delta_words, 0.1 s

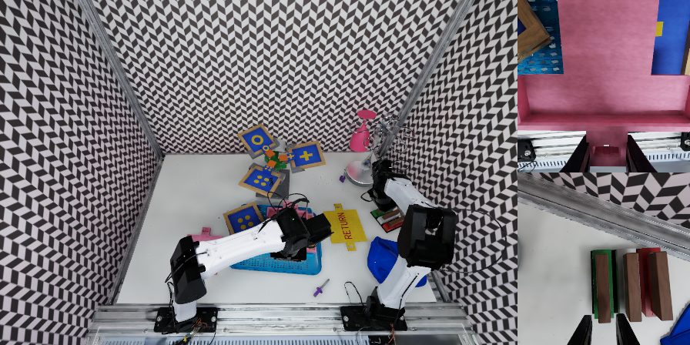R 495 822 491, 45 88 16, 35 -1 -94, 23. L 77 735 265, 1 99 16, 100 1 -10, 32. Camera 905, -1 78 63, 100 1 0

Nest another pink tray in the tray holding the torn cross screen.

R right 0 tipaway 0 open 1 L right 9 down 4 away 7 tipaway 2 ccw 2 close 32
